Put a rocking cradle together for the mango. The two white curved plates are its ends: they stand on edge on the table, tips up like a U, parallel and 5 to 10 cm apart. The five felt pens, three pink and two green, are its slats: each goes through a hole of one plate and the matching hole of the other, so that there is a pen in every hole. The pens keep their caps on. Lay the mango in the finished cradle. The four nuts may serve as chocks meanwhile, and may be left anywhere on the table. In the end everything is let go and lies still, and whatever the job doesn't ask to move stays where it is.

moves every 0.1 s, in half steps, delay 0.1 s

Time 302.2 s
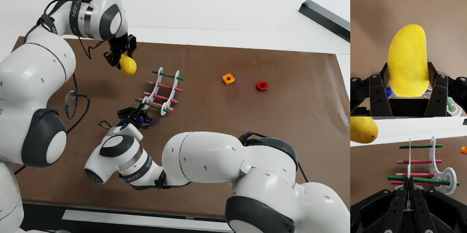C561 R472709381530531590595499468004e548627283 L453697421501600499569500573061e420615307

L550462453503554503490
L550468453503554503490
L550472453503554503490
L548478452503556503490
L550482451503556503490
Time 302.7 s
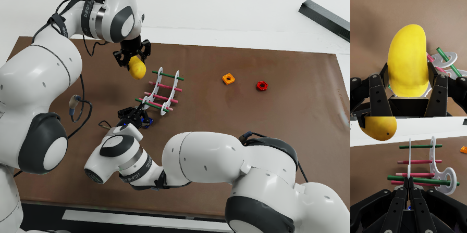C561 R472709381530531590595499468004e548627283 L465694416502600498589499545061e422614305

L548486452503556503490
L548488452504556504490
L547494451504556504490
L547498453504556504490
L547502453506556503490
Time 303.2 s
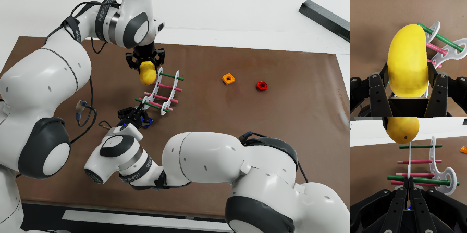C561 R472709381530531590595499468004e548627283 L477695409501600498599499512061e425614303

L547504459506554503490
L542510463507552502490
L538512470507548502490
L528512477507540502490
L516514485507530502490
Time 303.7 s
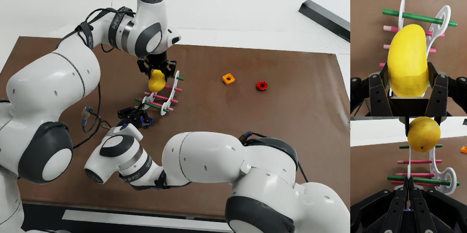C561 R472709381530531590595499468004e548627283 L487698403501600497598499481061e427614302

L506516492507520502490
L500516494507514502490
L499514496507512502490
L499512496507512502490
L499510496507510502490
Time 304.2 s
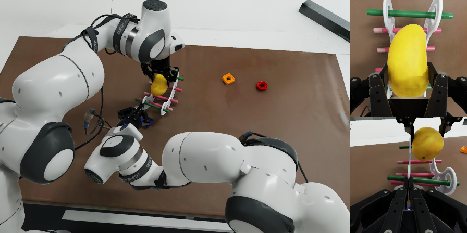C561 R472709381530531590595499468004e548627283 L489703402501600496596498471061e427615303

L499508496507510502490
L499504496507510502490
L499498496507508502490
L499494496507506502490
L499492496507506502490
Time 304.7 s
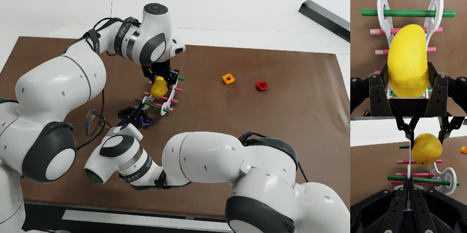C561 R472709381530531590595499468004e548627283 L489706402500600496595498469061e428615303

L497490497508506500490
L497490497508506500490
L496490493506504500490
L493488490
L490486490
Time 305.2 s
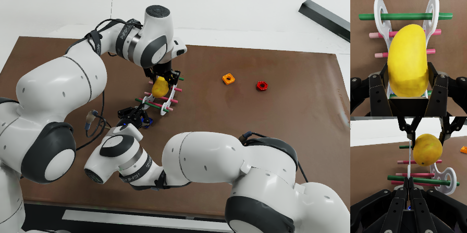C561 R472709381530531590595499468004e548627283 L490706402500600499594500466061e428615303

L490488493
L493492496
hold
L501504501
L503506503
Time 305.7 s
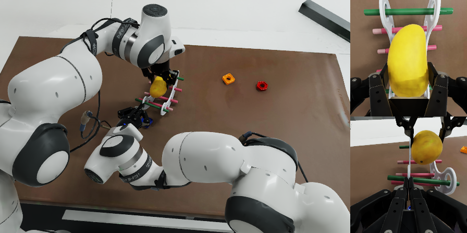C561 R472709381530531590595499468004e548627283 L489704401500600500594500466061e426613301

L504504504
L504504504
L504502504
L504502504
L504502504
L504502504
L504502504
L504512504
L503520503
L503528503
L501534499
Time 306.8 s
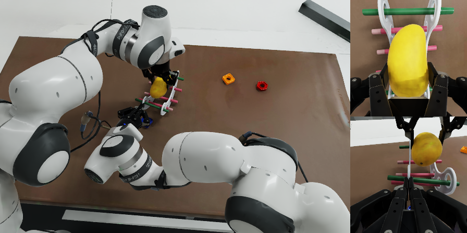C561 R472709381530531590595499468004e548627283 L489705401500600500594500466061e426613302

L500536497
L499534496
L497530494
L499526496
L499518496
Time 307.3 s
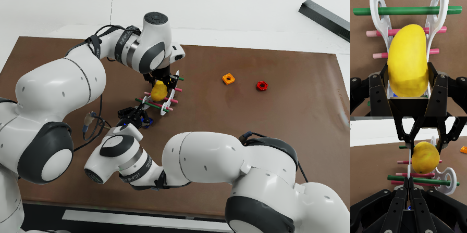C561 R472709381530531590595499468004e548627283 L489711401500600499594500466061e427614303

L499516496
L499516496
L499518496
L497518497
L497516497
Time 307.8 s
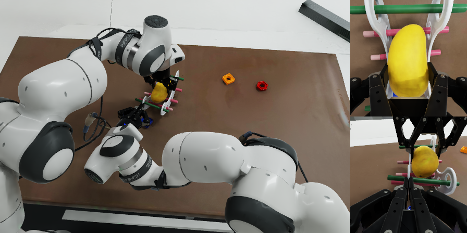C561 R472709381530531590595499468004e548627283 L489714401500600499594499466061e427615303

L497514497
L497510497
L497508497
L497506497
L499506499
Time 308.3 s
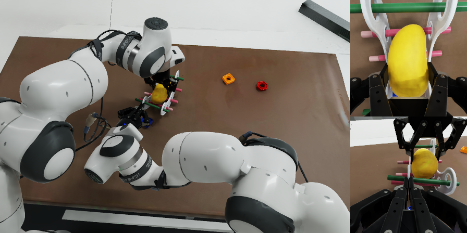C561 R472709381530531590595499468004e548627283 L489716401500600499594499466061e427615304

L499504499
hold
hold
hold
L500500500501500501518
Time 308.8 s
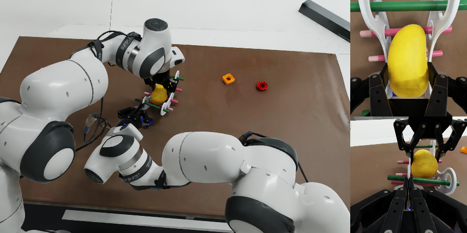C561 R472709381530531590595499468004e548627283 L489716401500600499594499466061e427615304

L500500500501500501518
L500500500500498500518
L501500499500498500512
L499500499
hold
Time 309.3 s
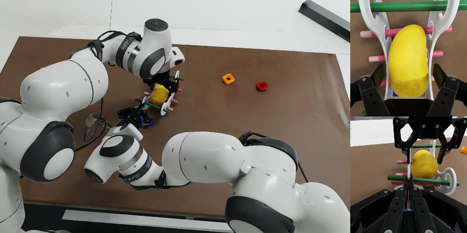C561 R472709381530531590595499468004e548627283 L489716401500600500594500466079e427615304

hold
hold
hold
hold
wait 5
R500500500500500500530
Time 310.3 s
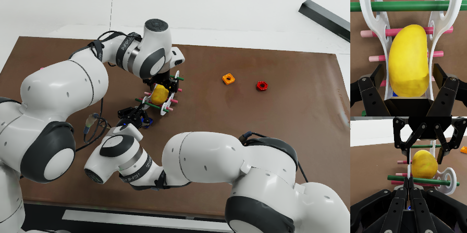C561 R472709381530531590595499468004e548627283 L489717401500600500594500467079e427615304

R500500500500500500530
R500500500500500500530
R500500500500500500518
R500500500500500500505
hold
